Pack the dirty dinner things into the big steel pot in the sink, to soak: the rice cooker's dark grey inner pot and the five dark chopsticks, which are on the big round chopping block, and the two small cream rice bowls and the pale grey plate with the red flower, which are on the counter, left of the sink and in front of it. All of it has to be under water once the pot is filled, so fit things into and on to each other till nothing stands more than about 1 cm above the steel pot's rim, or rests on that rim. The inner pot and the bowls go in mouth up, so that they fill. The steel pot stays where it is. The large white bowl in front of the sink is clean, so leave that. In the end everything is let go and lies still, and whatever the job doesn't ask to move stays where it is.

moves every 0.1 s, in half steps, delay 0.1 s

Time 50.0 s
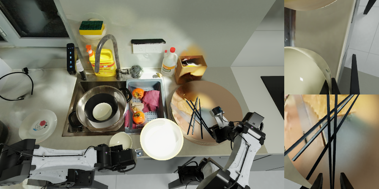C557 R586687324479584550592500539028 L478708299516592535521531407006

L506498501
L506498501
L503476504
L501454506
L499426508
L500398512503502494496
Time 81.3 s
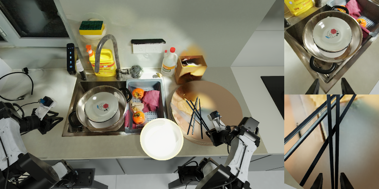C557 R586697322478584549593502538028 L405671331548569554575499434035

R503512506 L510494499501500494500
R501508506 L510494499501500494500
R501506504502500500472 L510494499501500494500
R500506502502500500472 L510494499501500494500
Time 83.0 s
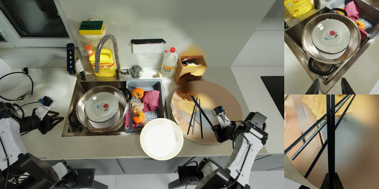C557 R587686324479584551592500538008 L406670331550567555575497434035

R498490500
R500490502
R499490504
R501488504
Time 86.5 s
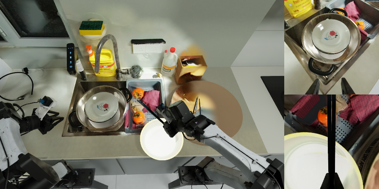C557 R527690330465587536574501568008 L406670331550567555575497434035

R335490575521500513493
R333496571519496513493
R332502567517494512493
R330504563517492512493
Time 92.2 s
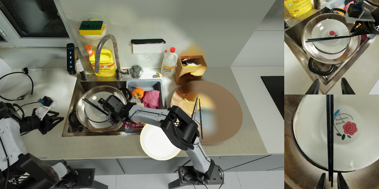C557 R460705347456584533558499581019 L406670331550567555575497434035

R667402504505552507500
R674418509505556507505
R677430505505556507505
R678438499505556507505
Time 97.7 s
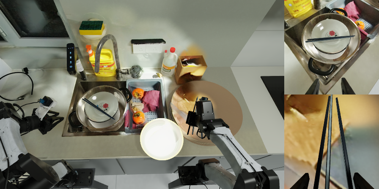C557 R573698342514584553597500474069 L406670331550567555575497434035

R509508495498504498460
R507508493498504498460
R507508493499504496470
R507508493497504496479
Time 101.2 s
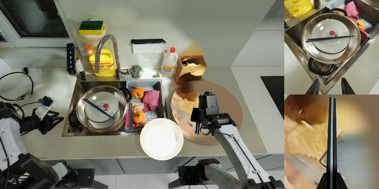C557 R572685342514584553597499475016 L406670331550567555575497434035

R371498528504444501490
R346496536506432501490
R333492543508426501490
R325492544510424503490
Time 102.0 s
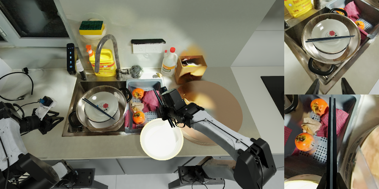C557 R526686350480583552591497540016 L406670331550567555575497434035

R312508534507444507490
R314516532505452507490
R316518530503458506490
R319524529503464506490
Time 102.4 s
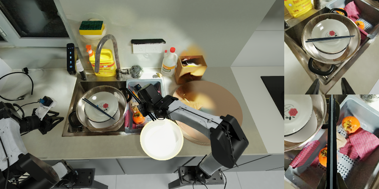C557 R498688356466582546578497563016 L406670331550567555575497434035

R321528527501466504490
R323532525499468504490
R326538522498470502490
R347556514496472499490
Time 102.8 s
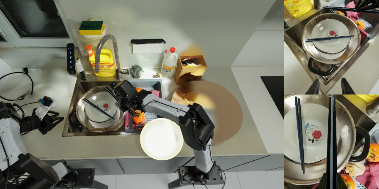C557 R468690362457579543567497574016 L406670331550567555575497434035

R364576508493474495490
R413598501489480491490
R452610498489484489490
R487602490489490489490
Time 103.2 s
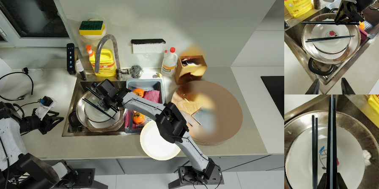C557 R447698366452579539560497580016 L406670331550567555575497434035

R493582491491492493490
R491564495494492497490
R488558498494492497490
R488552498496492499490
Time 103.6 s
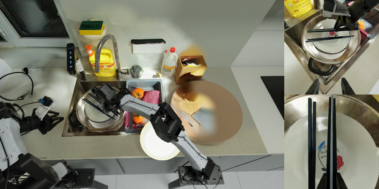C557 R447707366455582536559497581016 L406670331550567555575497434035

R488544496496494499490
R491534495496494501514
R490528497496494501510
R492528497496494501508
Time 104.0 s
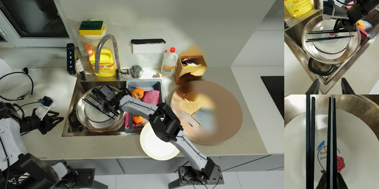C557 R446709366456582536559497581021 L406670331550567555575497434035

R493530495496494501500
R493530495496494499500
R493530493496494499500
R493532493496494499500
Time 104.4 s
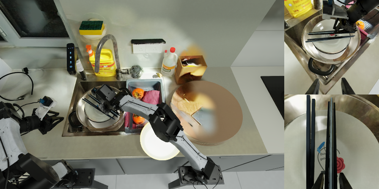C557 R446709366455582536559497581025 L406670331550567555575497434035

R495532495496494499500
R495532495496494499500
R495532495496494499500
R495532493496494499500
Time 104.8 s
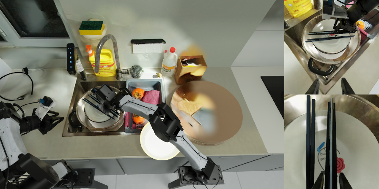C557 R446709366455582536559497581025 L406670331550567555575497434035

R495532495496494499500
R495532493496494499500
R497532494494494499500
R497530494494494499500
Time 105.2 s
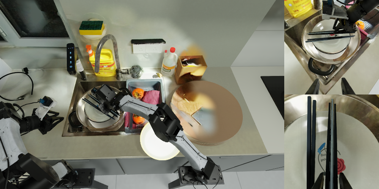C557 R445709366455581536558497581025 L406670331550567555575497434036

R499530494494496497500
R497530494496496497500
R497530494496496497500
R499528494496496497500
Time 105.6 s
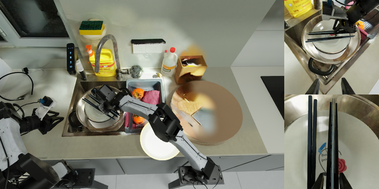C557 R445709366454582535558497581025 L406670331550567555575497434036

R499528496496496497500
R499526496
R499526496
R499526496
R499526496
R499526496
R499524494
R499514496
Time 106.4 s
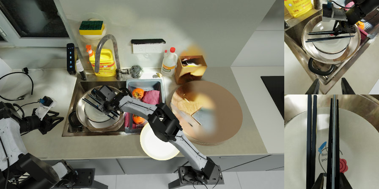C557 R445711365455582534557497582025 L406670331550567555575497434036

R498502498
hold
hold
R501472496501498504500
R505446493503500506500
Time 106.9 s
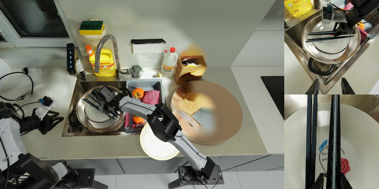C557 R445713365455583533557498582025 L406670331550567555575497434036

R520408483505500509500
R538368473507500511500
R569338453508500513518
R593328436508500513518
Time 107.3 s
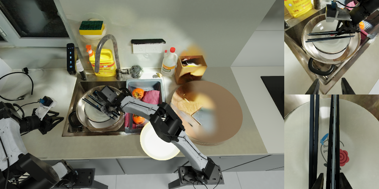C557 R449708362455583533556498583029 L406670331550567555575497434036

R607354425507500511521
R604382427505500509512
R584422442503500504512
R567448454502500502506
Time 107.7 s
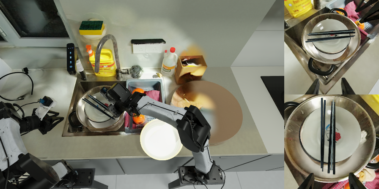C557 R465686351451580535556498583055 L406670331550567555575497434036

R542470471
R529484480
R520486486
R518486488
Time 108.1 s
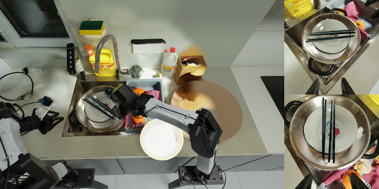C557 R469682348450579535556498583059 L406670331550567555575497434036

R518486488
R518486488
R516486488
R518486488
R513486490
R511486491
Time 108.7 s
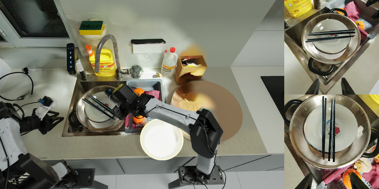C557 R470682347451580535556498583059 L406670331550567555575497434036

R511486493
R511486493
R511486493
R511486493
R511486493
R509488493
R507490495
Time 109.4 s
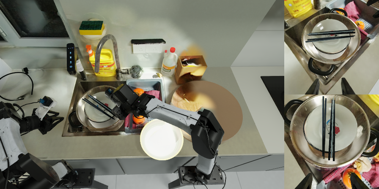C557 R470682347451580535556498583059 L406670331550567555575497434036

R507494495
R507494495
R507494495
R506492497
R506492497
R506492497
R506492497
R506492497
R506492497
R504492497
R504494499
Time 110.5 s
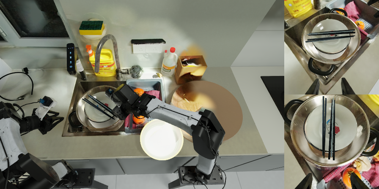C557 R471681347451579535556498583059 L406670331550567555575497434036

hold
hold
hold
hold
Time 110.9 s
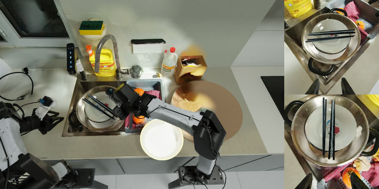C557 R471680347450579535556498583059 L406670331550567555575497434036

hold
hold
hold
hold
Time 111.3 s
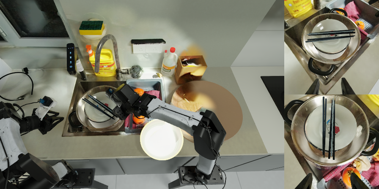C557 R471681346450579535556498583059 L406670331550567555575497434036

done
